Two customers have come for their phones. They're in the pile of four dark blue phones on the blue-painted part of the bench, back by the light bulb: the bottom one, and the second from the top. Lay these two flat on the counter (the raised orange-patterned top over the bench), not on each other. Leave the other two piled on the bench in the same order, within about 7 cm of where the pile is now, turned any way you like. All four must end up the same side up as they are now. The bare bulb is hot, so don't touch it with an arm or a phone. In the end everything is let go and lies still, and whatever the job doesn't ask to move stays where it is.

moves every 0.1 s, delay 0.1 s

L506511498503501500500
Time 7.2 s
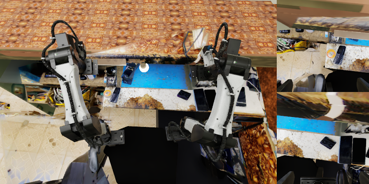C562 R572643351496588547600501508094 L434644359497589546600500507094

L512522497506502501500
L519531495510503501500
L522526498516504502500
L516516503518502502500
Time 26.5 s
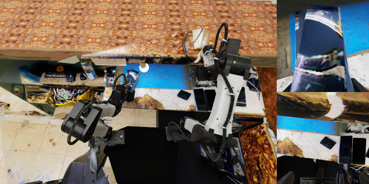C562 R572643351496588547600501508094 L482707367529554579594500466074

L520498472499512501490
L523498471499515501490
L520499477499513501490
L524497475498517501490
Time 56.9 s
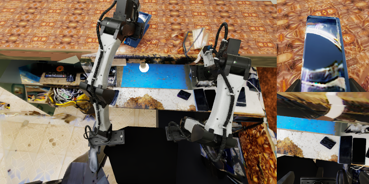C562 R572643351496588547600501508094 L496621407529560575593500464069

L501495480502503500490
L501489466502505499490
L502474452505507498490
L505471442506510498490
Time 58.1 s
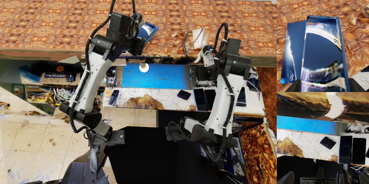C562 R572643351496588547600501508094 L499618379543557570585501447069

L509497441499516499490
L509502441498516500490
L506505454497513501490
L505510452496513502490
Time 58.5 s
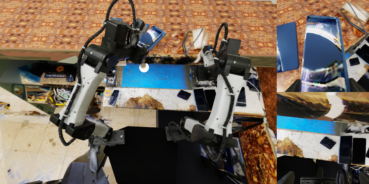C562 R572643351496588547600501508094 L502614365554553565577501436069

L505512450496514502490
L506515443495516502490
L505519441495517501490
L502525443496517501490
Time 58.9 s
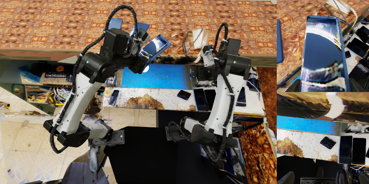C562 R572643351496588547600501508094 L505616354561554558568502427069

L500526453496514501490
L501531465497511501490
L503535473498509500490
L503535479499507500490
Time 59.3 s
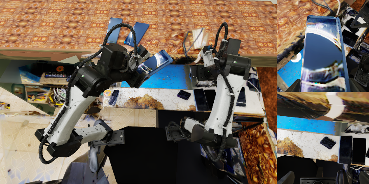C562 R572643351496588547600501508094 L504624342566556549560501420069

L502535485500506498490
L502532491502504496490
L502534494503503496490
L503523495502503496490
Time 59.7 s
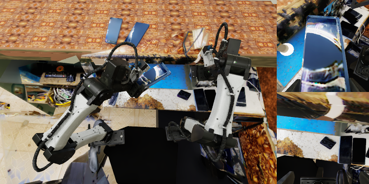C562 R572643351496588547600501508094 L504639338566560546557500418069

L503522497503502496490
L503524498503502495490
L501533496503502496490
L501526496502502497490
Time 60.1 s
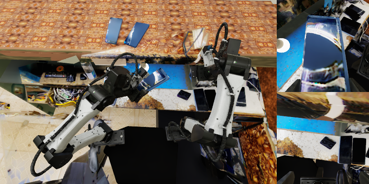C562 R572643351496588547600501508094 L504651338566559546557500418069

L502526497502502496490
L502526499503502496490
L501533498503502496490
L501525497502502496490
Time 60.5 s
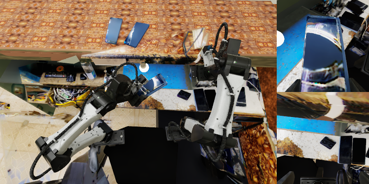C562 R572643351496588547600501508094 L504663338566559546557500418069

L502525498502501496490
L502526500503501495490
L501533500503501495490
L501525499502501496490
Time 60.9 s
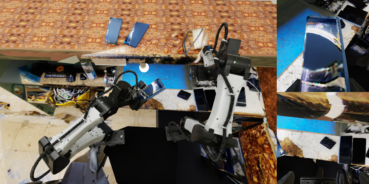C562 R572643351496588547600501508094 L503674338566559546557500418069

L499524503502499496490
L499523507503497495490
L498525508503496495490
L492529512502492497490
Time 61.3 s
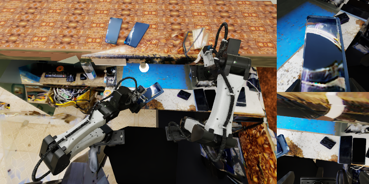C562 R572643351496588547600501508094 L503685338566559547558500419069

L488529519502488497490
L490519518502489497490
L485516524502484497490
L481512530502480497490
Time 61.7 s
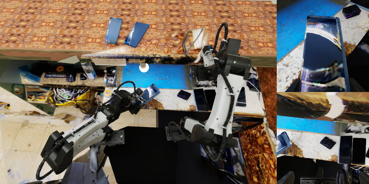C562 R572643351496588547600501508094 L500695342562559552564500423069

L484508526502483497490
L478510529501480498490
L475509531502478497490
L479507525502481498490
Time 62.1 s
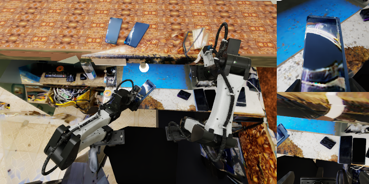C562 R572643351496588547600501508094 L496699350554558561575500434069

L475507528501479498490
L473505531502477498490
L477503527502480498490
L476501531502480498490
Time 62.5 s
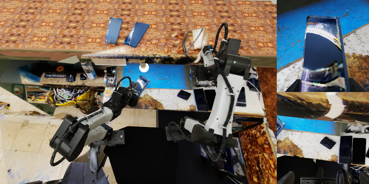C562 R572643351496588547600501508094 L490703358541559570586501449069

L478495537504480497490
L480494537504482497490
L482492542505483498490
L485491546506484497490
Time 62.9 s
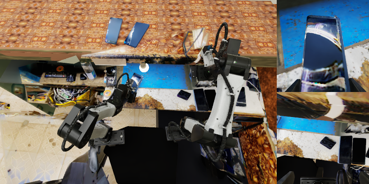C562 R572643351496588547600501508094 L485707366529560574593501462069

L486492544505485498490
L487496545505487498490
L489498546505488498490
L490500544504490498490
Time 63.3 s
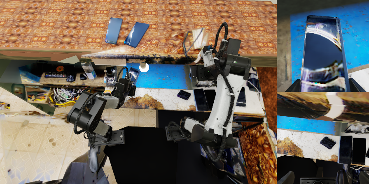C562 R572643351496588547600501508094 L483708378522559578596501472069

L492503544503491499490
L493503545503492499490
L494504539503493499490
L494505535502494499490
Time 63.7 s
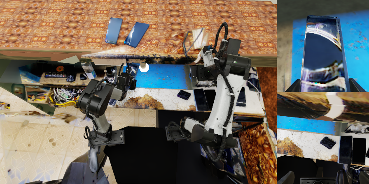C562 R572643351496588547600501508094 L483711391518559579597501477069

L494505529501495499490
L495505528500496499490
L495503521500496499490
L495504516500497499490
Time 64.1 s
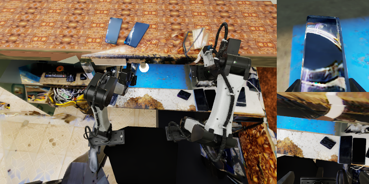C562 R572643351496588547600501508094 L483714400516558580598501480069

L496506513
L496507512
L497506512499498500490
L497502510
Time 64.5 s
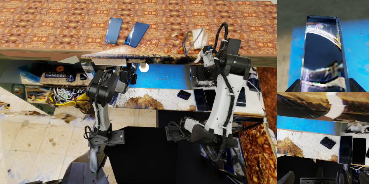C562 R572643351496588547600501508094 L482716404515559579598501481069

L497502510
L496505508
L496507506
L496506505
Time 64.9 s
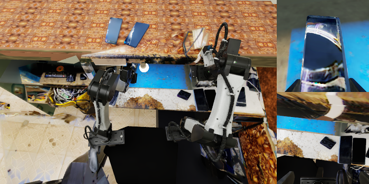C562 R572643351496588547600501508094 L483717406515559580598501481069

L496503504
L497501504
L497501504
L497501504
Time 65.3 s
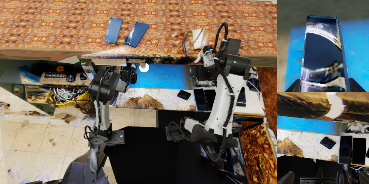C562 R572643351496588547600501508094 L483718406514559579598501481069

L497501504
L497501504
L497501503
L497501501
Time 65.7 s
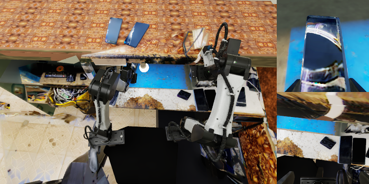C562 R572643351496588547600501508094 L482718407514559580598501482069

hold
hold
hold
hold
L500501499499500500517
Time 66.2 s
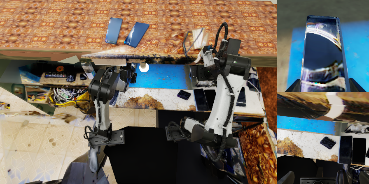C562 R572643351496588547600501508094 L482718407514559580598501483069

L500501499499500500517
L501501499499500500516
L499509493496500501500
L497515488493500501500
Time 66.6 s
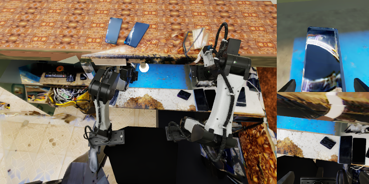C562 R572643351496588547600501508094 L483714410515554583598500483085

L497516488492500501500
L497516488493500501500
L496512483493500502500
L496506480495500501500
L496497473496500501500
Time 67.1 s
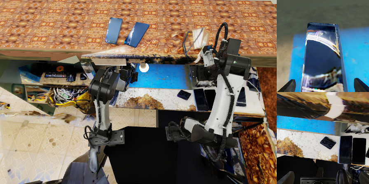C562 R572643351496588547600501508094 L482717408514557581598500483085

L497482471
L497475464
L497473462
L498479467
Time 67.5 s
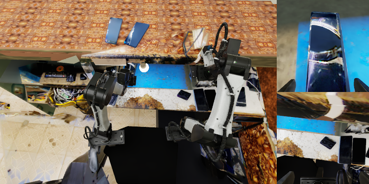C562 R572643351496588547600501508094 L479714398514559580599500483085

L498483466498500501500
L498486465
L497488464497499502500
L497491472498499502500
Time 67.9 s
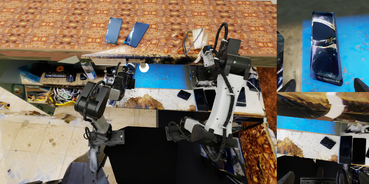C562 R572643351496588547600501508094 L478708388515559580598499482085

L496494477497499502500
L495497479497498502500
L496497479497499502500
L497496481498499502500
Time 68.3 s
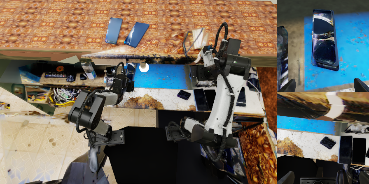C562 R572643351496588547600501508094 L477705382515560579598499482085

L497497484
L498498487
L498499488
L498498487
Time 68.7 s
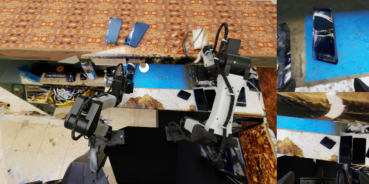C562 R572643351496588547600501508094 L476704378515560578598498482085

L497497487
L497497489
L498498492
L499500494
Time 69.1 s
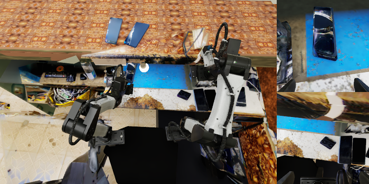C562 R572643351496588547600501508094 L476703376515561578598498482085

L499500495
L499499495
L499499495
L499499496
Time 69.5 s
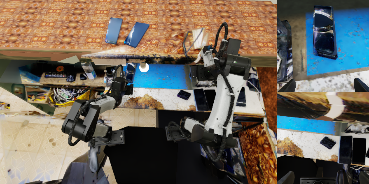C562 R572643351496588547600501508094 L475703375515561578598499482085

L499500498
hold
hold
hold
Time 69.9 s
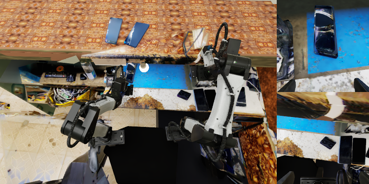C562 R572643351496588547600501508094 L475703375513561578599500483085

hold
hold
L495500492496501500460
L490501484492501501460
L484501474487502501460
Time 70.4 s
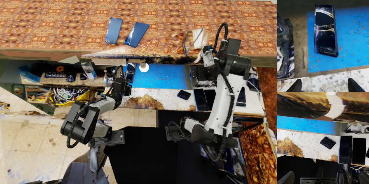C562 R572643351496588547600501508094 L475703373513562577599500483057

L479505468483503502473
L477509462479505502482
L479510458477507503495
L486507465480508502500
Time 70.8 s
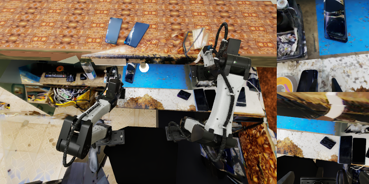C562 R572643351496588547600501508094 L466703365509572569599501486020

L488505465481509501500
L487505463481509501500
L489503468483508500500
L488504466483508500500
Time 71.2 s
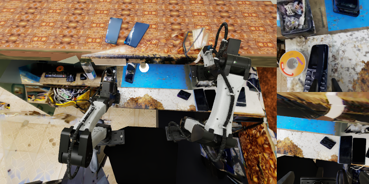C562 R572643351496588547600501508094 L458706354507583555599503484020

L489505467483508499500
L492504473486507499500
L495505476489508498500
L498505481491508498500
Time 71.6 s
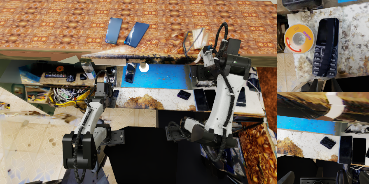C562 R572643351496588547600501508094 L453709345505591541598503482020

L498505484493506497500
L500508487493506497500
L502510489494505497500
L503512490495505496500
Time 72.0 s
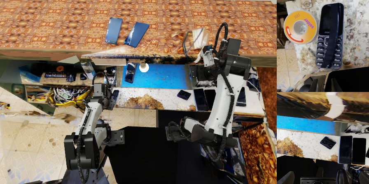C562 R572643351496588547600501508094 L450710342504593537598504480020

L505513490495504496500
L505512493496504496500
L506511497497504496500
L506511499498503496500
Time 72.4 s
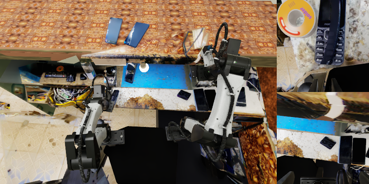C562 R572643351496588547600501508094 L449713339504594534598504479020

L506510501499503496500
L505508503500503496500
L505505505501503496500
L505503505501503496500
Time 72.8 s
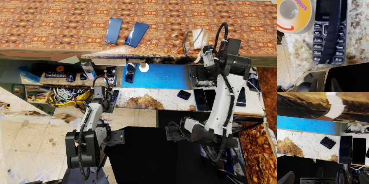C562 R572643351496588547600501508094 L449715338504595531598503478020

L505502504501503496500
L505502503500503496500
L506502503500503496500
L506502502500502496500
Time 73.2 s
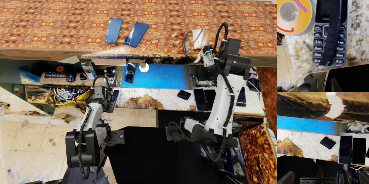C562 R572643351496588547600501508094 L449716339504595532597503478020

L505501502501502496500
L503501502501501497500
L502501501
hold
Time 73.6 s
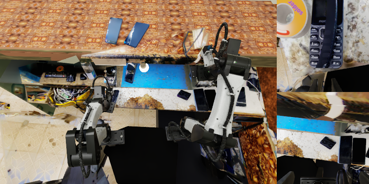C562 R572643351496588547600501508094 L451716339508594532597500476020

hold
hold
hold
L500502503
L502504506
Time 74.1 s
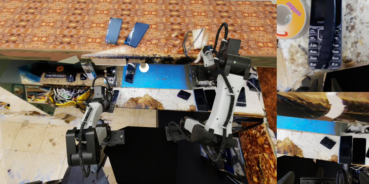C562 R572643351496588547600501508094 L451716340509594532597499476020

L503503511
L504501514
L504498514
L503494516503498501500
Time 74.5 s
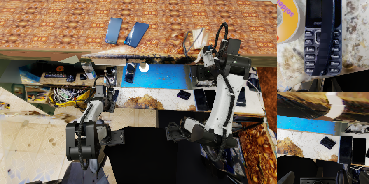C562 R572643351496588547600501508094 L452719340509595529597498475020

L503494518503498501500
L503494520503499501500
L503494519504499501500
L503494521505499501500
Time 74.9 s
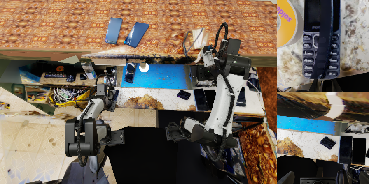C562 R572643351496588547600501508094 L453718341509596527597498475020

L504495523506499500500
L504494522506499500500
L500500500500500500500
L500500500
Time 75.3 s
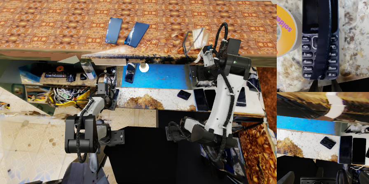C562 R572643351496588547600501508094 L453718344508595529597499475020

hold
hold
L501497498500500500540
L501493498500500500540
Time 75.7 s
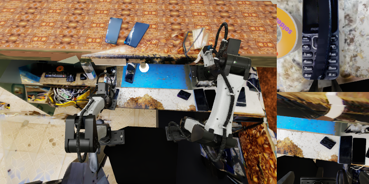C562 R572643351496588547600501508094 L453718344509595529597499475029

L500487497500500500522
L500481497501500500500
L500469497
L500460499502499500500
